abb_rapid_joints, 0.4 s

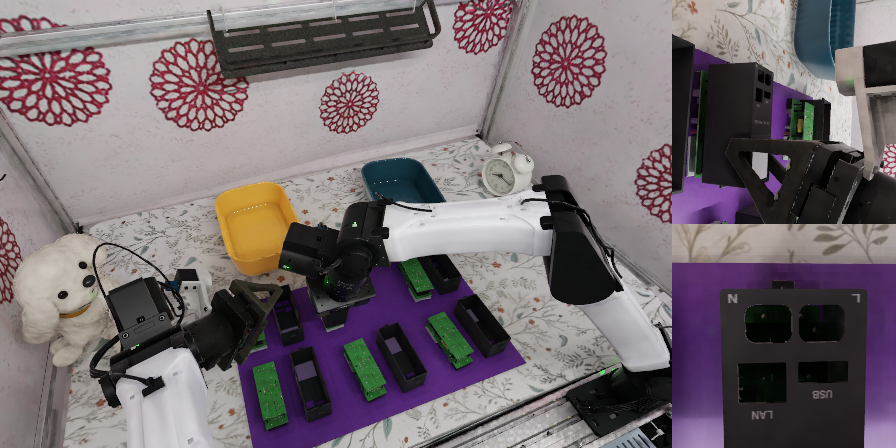R joints 59 133 118 -61 15 57, 306 100 61, 35 3 -94, 0 -100 -4, 42. L joints 12 66 38 -25 59 -26, 272 219 151, 47 -77 -42, 2 -47 88, 68. Camera -80 239 651, 67 -25 -69, -36 -93 0
T_ROB_R: MoveAbsJ [58.6,132.9,117.7,-60.7,15.3,56.9], vmax, fine, tool0;
T_ROB_R: g_MoveTo 41.7;
T_ROB_L: MoveAbsJ [12.0,66.0,37.5,-25.2,58.9,-26.0], vmax, fine, tool0;
T_ROB_L: g_MoveTo 67.8;

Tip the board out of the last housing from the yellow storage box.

T_ROB_R: MoveAbsJ [58.6,133.1,117.8,-62.9,15.7,57.4], vmax, fine, tool0;
T_ROB_R: g_MoveTo 0.0;
T_ROB_L: g_MoveTo 67.9;
